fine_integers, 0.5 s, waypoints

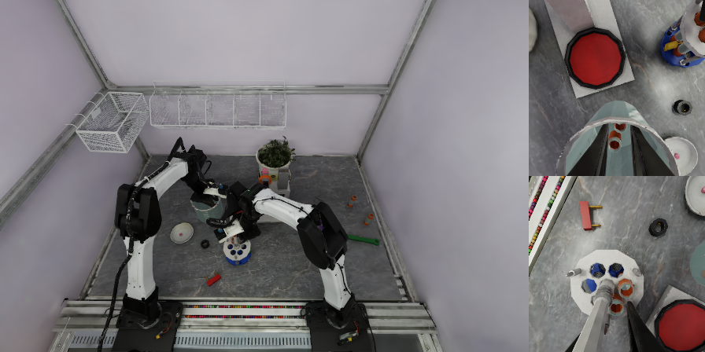R 235 22 90, -18 31 -93, 87 49 -1, 29. L 392 141 96, -10 -41 -91, -96 27 -2, 27. Camera -132 -64 886, 64 0 -77, 0 -100 0
23542,2189,9010,-14147,-24239,-2591,2933,39207,14125,9583,16810,-22176,3873,2652

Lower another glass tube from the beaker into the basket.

23541,2188,9007,-14118,-24242,-2607,2795,39180,14126,8093,16813,-22127,3788,2550
